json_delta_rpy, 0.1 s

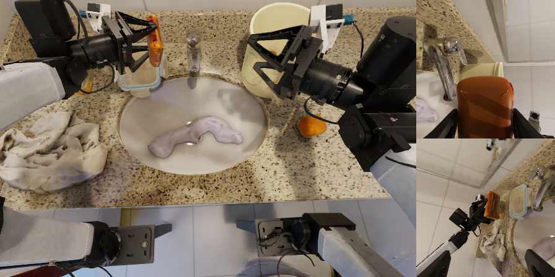R 314 -103 277, 60 78 -16, 18 -32 -93, 86. L 438 109 201, 54 -80 -26, 3 -29 96, 64. Camera 54 3 564, 35 -4 -94, -5 -100 2

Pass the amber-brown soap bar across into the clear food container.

{"right": {"position": {"x": -3.3, "y": -7.5, "z": 2.1}, "rotation": {"roll": -4.0, "pitch": -0.5, "yaw": -1.2}}, "left": {"position": {"x": 3.9, "y": 13.8, "z": -2.3}, "rotation": {"roll": 2.7, "pitch": -0.4, "yaw": 0.4}, "grip": 0.53}}
